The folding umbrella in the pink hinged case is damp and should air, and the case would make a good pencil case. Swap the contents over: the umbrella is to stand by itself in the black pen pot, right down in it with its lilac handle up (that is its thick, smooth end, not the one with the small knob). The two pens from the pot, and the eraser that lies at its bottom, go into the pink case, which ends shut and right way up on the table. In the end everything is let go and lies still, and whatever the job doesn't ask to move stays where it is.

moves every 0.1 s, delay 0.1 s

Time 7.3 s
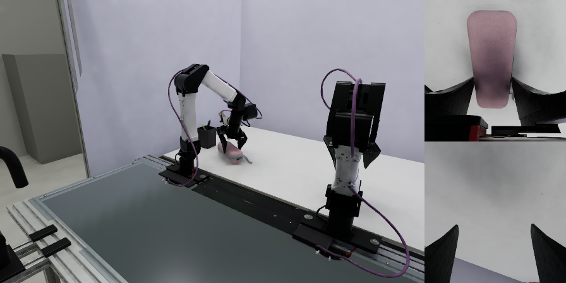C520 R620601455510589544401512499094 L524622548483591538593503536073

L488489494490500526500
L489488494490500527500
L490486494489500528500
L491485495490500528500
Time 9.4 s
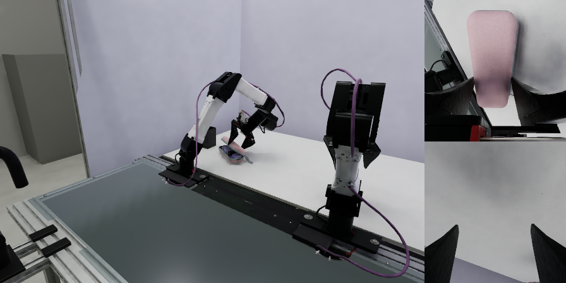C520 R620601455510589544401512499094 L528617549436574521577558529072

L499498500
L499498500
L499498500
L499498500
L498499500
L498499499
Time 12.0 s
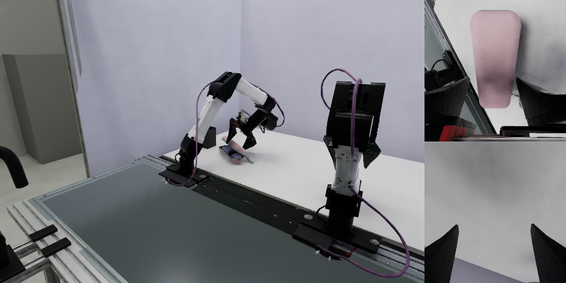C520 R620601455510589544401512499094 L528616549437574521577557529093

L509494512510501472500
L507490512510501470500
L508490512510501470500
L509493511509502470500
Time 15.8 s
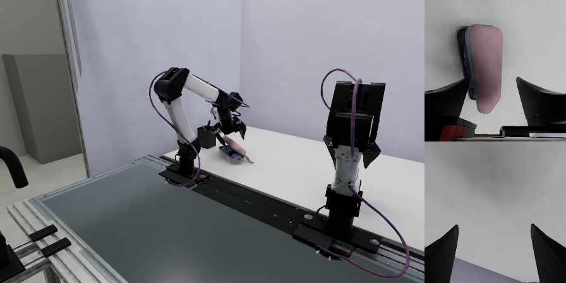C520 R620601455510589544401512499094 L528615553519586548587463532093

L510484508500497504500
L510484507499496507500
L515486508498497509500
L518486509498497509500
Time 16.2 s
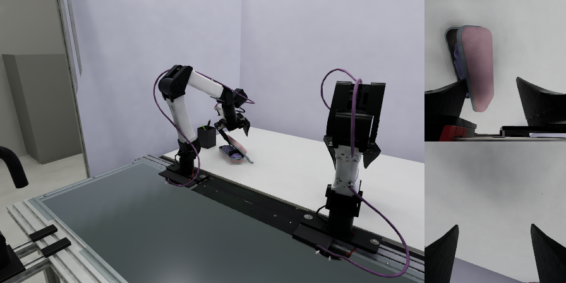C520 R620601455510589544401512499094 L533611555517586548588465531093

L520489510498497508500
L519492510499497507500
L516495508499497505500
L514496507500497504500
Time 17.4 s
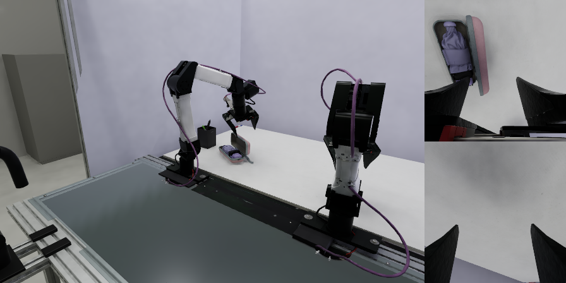C520 R620601455510589544401512499094 L539601554513588546591471530093

L454506502494501504500
L465504499495503503500
L473504498495503502500
L477506497495503503500
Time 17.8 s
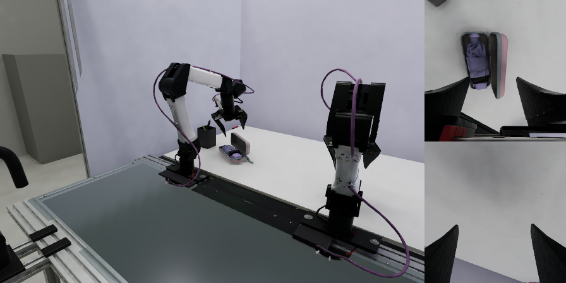C520 R620601455510589544401512499094 L526602556511589544590472533093

L480505497495502502500
L484504496495502502500
L485504495496502502500
L486504495496501502500
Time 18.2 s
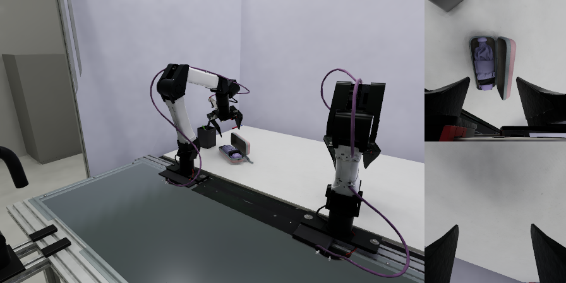C520 R620601455510589544401512499094 L522602558512590542590473533093

L486504495496501502500
L486503496496500502500
L488503496496501502500
L491504494496501502500
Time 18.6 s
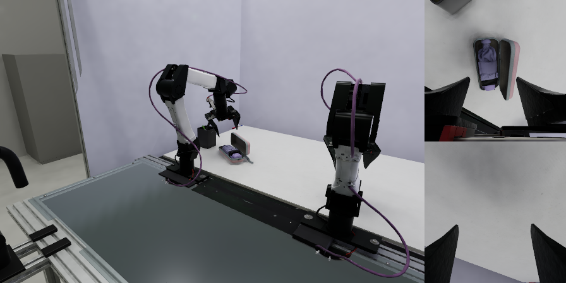C520 R620601455510589544401512499094 L519602558512590541590473533093

L494504494497501502500
L495504493497500501500
L495503494497500501500
L495503494
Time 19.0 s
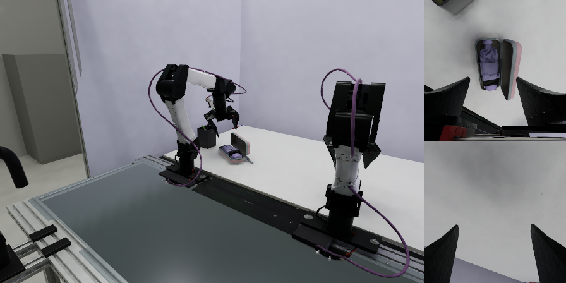C520 R620601455510589544401512499094 L518603558512591540591474533093

L496502495
L497502497
L498501498
hold
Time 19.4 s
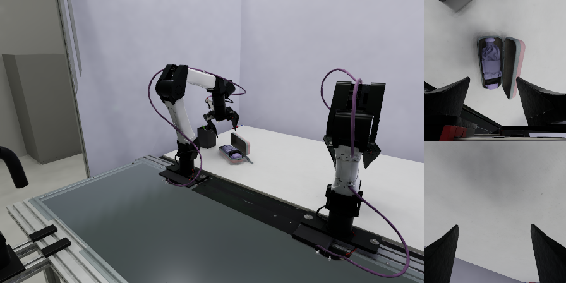C520 R620601455510589544401512499094 L517603557511592538591475533093

hold
hold
hold
hold
L505504488503499501460
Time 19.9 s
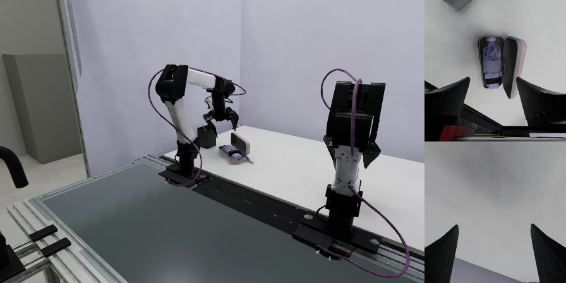C520 R620601455510589544401512499094 L517603556511592538591475534093

L510509475506498502460
L509508476506498502465
L512507475508495502492
L511507479510491502495
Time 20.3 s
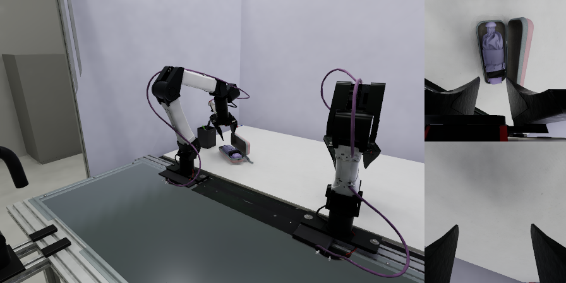C520 R620601455510589544401512499094 L520606548511591539593476529049

L507508484509491503500
L507510479509491503500
L506509480510489503500
L508516481510490503500
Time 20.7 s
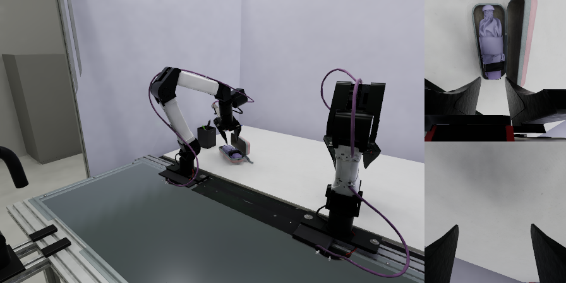C520 R620601455510589544401512499094 L523608541509590544593477529047

L509523485509491503500
L504528500507490503500
L505526508507491501500
L509520510506494498500
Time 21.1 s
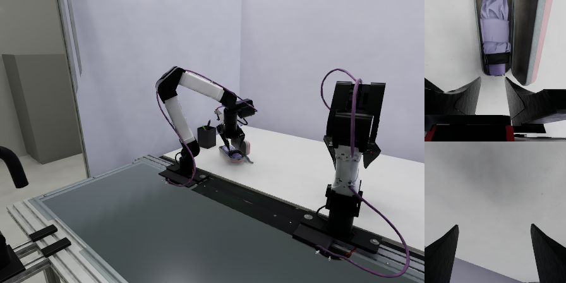C520 R620601455510589544401512499094 L525615534502587548593480531047

L510512509506496497500
L510510508505497497500
L508509508505498498500
L507510507505498499500
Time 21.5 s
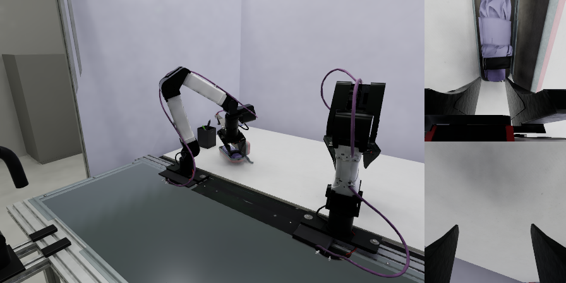C520 R620601455510589544401512499094 L527620535502587550592478533047

L504508506505498500500
L504507506505498500500
L504507506504498500500
L504510506504498500500
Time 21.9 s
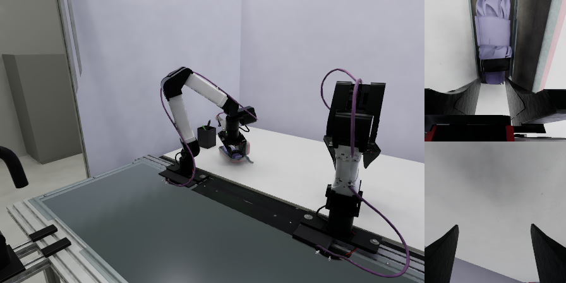C520 R620601455510589544401512499094 L528622535503586550592478534047

L505511506504498500500
L505511506504498500500
L504511505504498500500
L503511504503498500500
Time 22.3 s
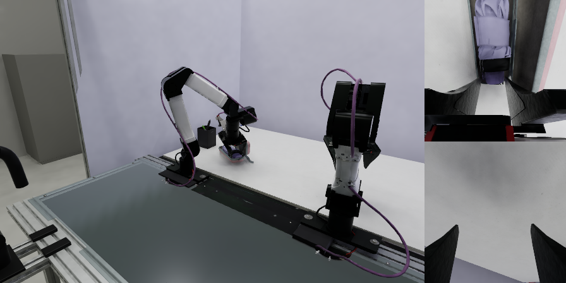C520 R620601455510589544401512499094 L528622535503586551591477533047

L503511504503498501500
L503511503502498501500
L502512503502498501500
L502511503
L502511503
L501505502
L500498500
L500495500
L500493501
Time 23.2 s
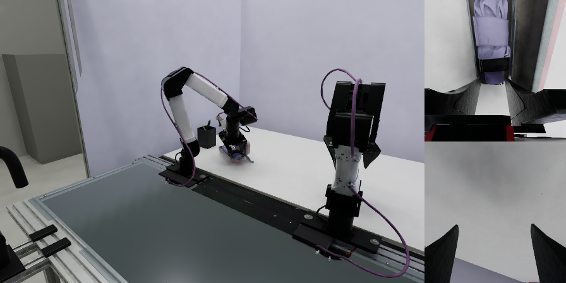C520 R620601455510589544401512499094 L528622536503586552591477533047

L502492502
L505492504
L506492504
L506494504
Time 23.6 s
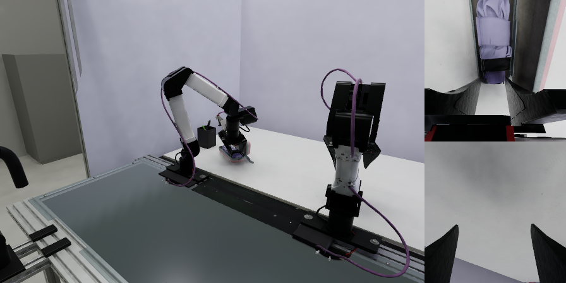C520 R620601455510589544401512499094 L528621536502586551591477534047

L505495503
L504495503
L504495503
L504495503
L504496503
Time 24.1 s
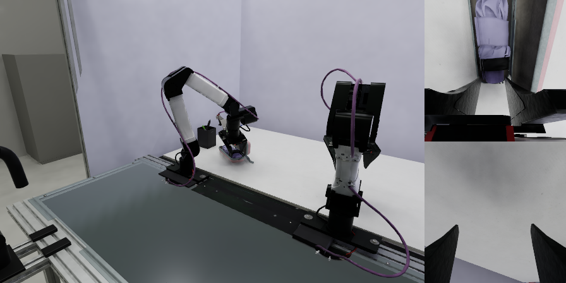C520 R620601455510589544401512499094 L529621536502586551591477534047

L502497503
L500499502
hold
hold
